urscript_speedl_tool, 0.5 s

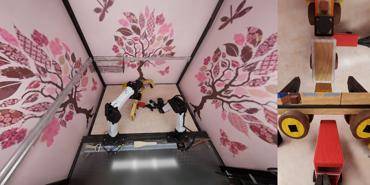R 91 831 482, -95 25 18, 18 0 98, 0. L -28 670 475, 3 97 22, 98 1 -21, 64. Camera 871, 0 77 64, 100 0 0

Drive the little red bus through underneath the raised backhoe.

speedl(in_tool([0.019, -0.001, 0.072, 0.00, 0.00, 0.00]), a=5) # right
rq_move(255) # right
speedl(in_tool([0.000, 0.000, 0.000, 0.00, 0.00, 0.00]), a=5) # left
rq_move(79) # left
